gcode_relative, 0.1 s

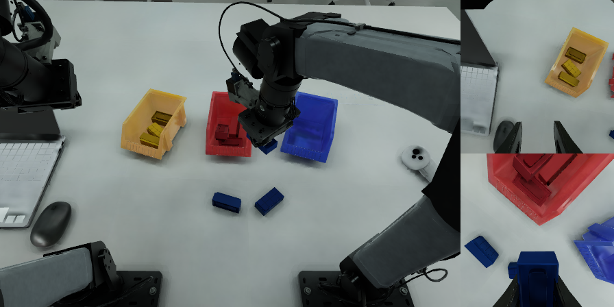R 272 -65 133, 13 8 -99, 62 -78 2, 31. L 271 291 240, 49 7 -87, 14 -99 -1, 36. Camera -77 1 567, 58 0 -81, 0 -100 0

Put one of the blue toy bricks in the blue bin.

T1 G91 G1 X7.5 Y-10.4 Z-0.1 A0.0 B0.0 C2.7 S0.0
T2 G91 G1 X0.0 Y0.0 Z0.0 A0.0 B0.0 C0.0 S36.1
